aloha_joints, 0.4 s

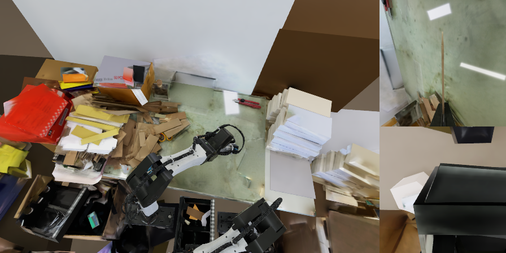R joints 126 93 48 -45 0 34, -145 0 10, 0 -1 -100, 100 3 0, 17. L joints -46 97 63 -22 -25 58, 338 -52 108, 65 -8 -76, -75 9 -65, 1. Camera -90 30 979, 49 3 -87, 8 -100 1
[-0.812, 1.691, 1.099, -0.386, -0.430, 1.020, 0.01, 2.192, 1.625, 0.833, -0.791, -0.005, 0.591, 0.18]

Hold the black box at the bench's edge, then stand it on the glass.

[-0.670, 1.934, 1.262, -0.156, -0.397, 1.192, 0.00, 2.021, 1.397, 0.937, -1.139, -0.002, 0.356, 0.00]
